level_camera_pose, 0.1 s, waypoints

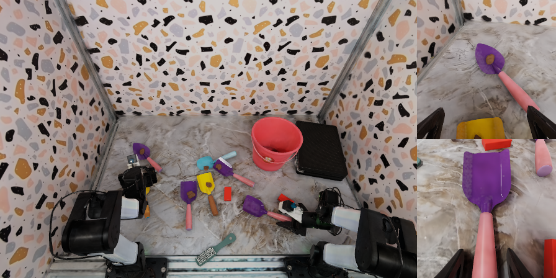R 292 856 316, -70 64 30, 36 -5 93, 50. L -294 791 491, -25 43 87, 96 1 27, 93. Camera 871, 0 76 65, 100 0 0
R573714329430564530536495593050 L427698373475543587596501527093

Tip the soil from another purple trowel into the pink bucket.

R571714327426561528533498594050
